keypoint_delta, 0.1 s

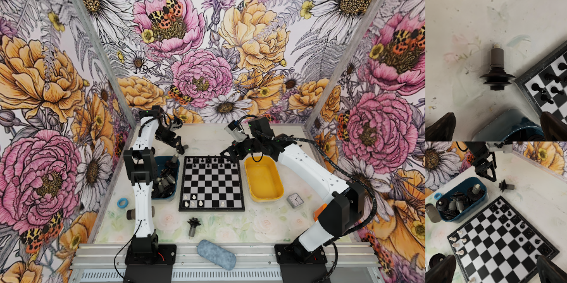R 73 625 481, -69 63 36, 59 20 78, 91. L -209 779 638, 32 93 16, 81 -18 -56, 92. Camera 887, 1 77 64, 100 -1 0

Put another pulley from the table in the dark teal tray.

R500500500497499496503501504 L501503498501499494501502493
